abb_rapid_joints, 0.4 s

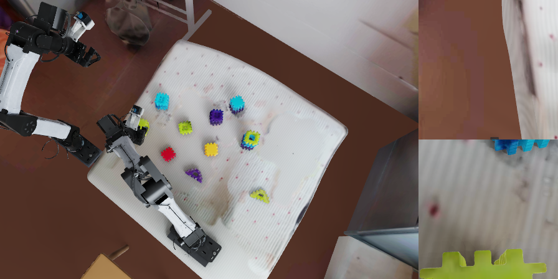R joints 76 125 87 -30 33 54, 211 135 42, 61 17 -78, 26 -97 -1, 49. L joints 12 76 97 -83 6 11, 274 352 315, 48 0 -87, 0 -100 0, 94. Camera 30 -353 1234, 25 18 -95, 60 -80 0
T_ROB_R: MoveAbsJ [75.5,125.1,87.5,-30.3,33.2,53.9], vmax, fine, tool0;
T_ROB_R: g_MoveTo 49.4;
T_ROB_L: MoveAbsJ [12.3,75.7,96.7,-82.8,6.3,10.9], vmax, fine, tool0;
T_ROB_L: g_MoveTo 94.4;

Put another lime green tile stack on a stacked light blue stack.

T_ROB_R: MoveAbsJ [74.8,120.5,91.0,-38.5,33.3,51.5], vmax, fine, tool0;
T_ROB_R: g_MoveTo 32.1;
T_ROB_L: g_MoveTo 94.6;
